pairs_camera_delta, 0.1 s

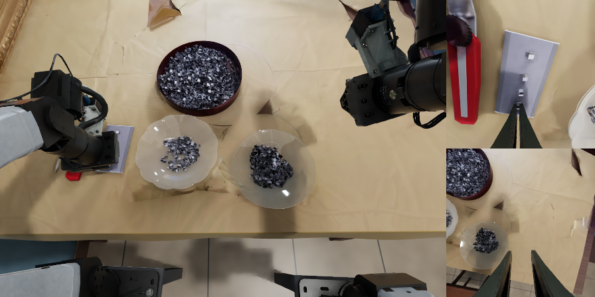R 216 -80 419, -4 -8 100, 96 -29 2, 32. L -254 25 569, 1 25 97, 99 -14 3, 6. Camera 549, -2 -40 -92

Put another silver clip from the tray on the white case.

R: rotation rx=+0.1 ry=+0.0 rz=+0.0 grip=-1 | L: position x=-2 y=-1 z=-1 rotation rx=+0.1 ry=-0.3 rz=+0.1 grip=-1
